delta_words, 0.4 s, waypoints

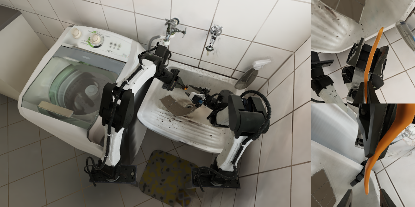R 159 731 473, -78 5 62, 42 -70 58, 38. L 123 678 451, 80 58 -18, 48 -42 77, 4. Camera 1140, -1 88 48, 100 1 0

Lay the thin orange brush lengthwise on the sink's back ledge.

R left 12 up 7 away 6 tipaway 2 ccw 1 tipleft 1 close 1 L right 0 tipaway 0 close 4
